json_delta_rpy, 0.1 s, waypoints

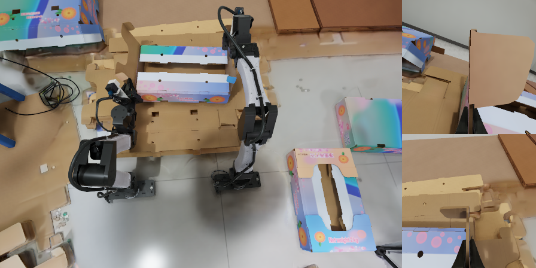R 541 -239 296, 82 -6 -57, -8 -100 -1, 3. L 400 194 231, 99 -4 12, -8 -93 35, 3. Camera -151 -29 1017, 36 -6 -93, -8 -100 3

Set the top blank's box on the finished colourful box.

{"right": {"position": {"x": -62.3, "y": -33.9, "z": 31.3}, "rotation": {"roll": -1.3, "pitch": -1.5, "yaw": -4.0}, "grip": 0.00}, "left": {"position": {"x": -11.7, "y": -26.7, "z": 24.9}, "rotation": {"roll": -0.7, "pitch": -2.4, "yaw": -3.6}, "grip": 0.00}}
